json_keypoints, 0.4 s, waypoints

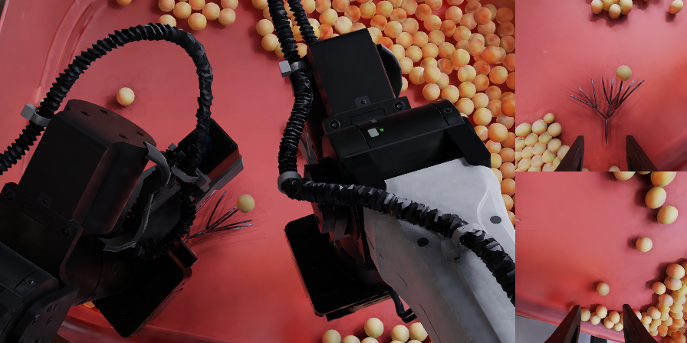R 290 -138 42, -1 0 -100, 34 -94 -1, 38. L 315 8 40, 31 -35 -89, -74 -67 0, 38. Camera 132 -74 792, 30 2 -95, 1 -100 -1
{"right": {"points": [292.1, -138.4, 161.7, 280.5, -110.7, 42.0, 300.5, -165.5, 41.6]}, "left": {"points": [277.9, 49.2, 146.7, 293.6, -11.9, 40.5, 336.8, 27.1, 40.5]}}

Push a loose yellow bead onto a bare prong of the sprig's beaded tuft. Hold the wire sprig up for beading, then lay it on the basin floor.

{"right": {"points": [292.3, -138.3, 162.4, 280.6, -111.1, 42.5, 300.3, -165.3, 42.2]}, "left": {"points": [279.0, 49.0, 148.7, 295.0, -11.8, 42.4, 338.2, 27.3, 42.5]}}
